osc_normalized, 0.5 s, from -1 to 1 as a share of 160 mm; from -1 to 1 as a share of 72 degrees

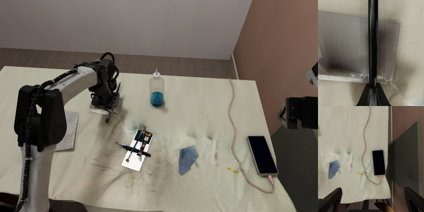R 283 -353 323, 48 0 -88, 1 -100 1, 94. L 473 227 29, 8 -2 -100, -4 -100 2, 10. Camera -5 -27 716, 60 5 -80, 8 -100 0

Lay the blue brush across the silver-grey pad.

[0.000, 0.000, 0.000, 0.000, 0.000, 0.000, -1.00, -0.273, -0.269, 0.308, -0.019, -0.063, -0.061, 0.50]
